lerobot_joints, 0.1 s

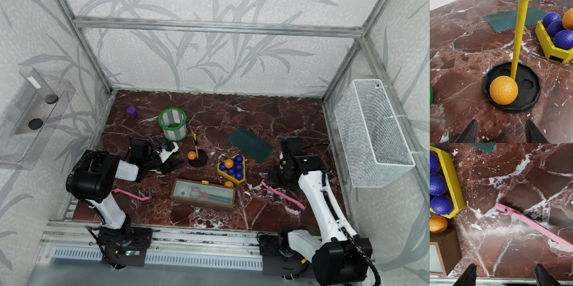R joints 10 65 54 -68 -6 21, 203 -254 138, 17 13 -98, -17 -97 -16, 53. L joints -7 101 28 36 45 29, 330 138 46, 46 -78 -43, -86 -50 0, 46. Camera -139 -43 972, 51 3 -86, 6 -100 0
{"right_j1.pos": 9.7, "right_j2.pos": 64.7, "right_j3.pos": 54.1, "right_j4.pos": -67.5, "right_j5.pos": -5.6, "right_j6.pos": 20.9, "right_grip.pos": 58, "left_j1.pos": -7.1, "left_j2.pos": 100.9, "left_j3.pos": 27.5, "left_j4.pos": 35.7, "left_j5.pos": 45.1, "left_j6.pos": 29.0, "left_grip.pos": 51}

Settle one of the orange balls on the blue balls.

{"right_j1.pos": 17.4, "right_j2.pos": 68.0, "right_j3.pos": 55.2, "right_j4.pos": -61.3, "right_j5.pos": -2.5, "right_j6.pos": 21.6, "right_grip.pos": 59, "left_j1.pos": -7.1, "left_j2.pos": 100.9, "left_j3.pos": 27.5, "left_j4.pos": 35.6, "left_j5.pos": 45.1, "left_j6.pos": 29.0, "left_grip.pos": 49}
